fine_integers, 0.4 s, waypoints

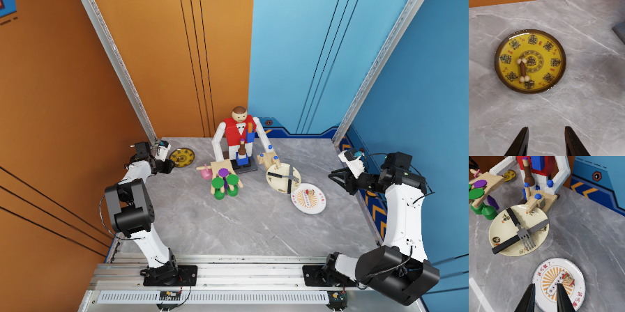R 287 -310 285, 61 58 -55, 67 -74 -4, 21. L 464 383 121, 63 -25 -74, -28 -96 8, 36. Camera -123 55 885, 64 1 -77, 0 -100 -1
28669,-30973,28472,-23160,-8723,-12340,2098,46423,38310,12072,27534,-3445,10395,3584

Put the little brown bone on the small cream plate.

25569,-33041,28670,-21420,-6970,-16013,2061,53628,39884,7690,29581,-1376,9752,3626
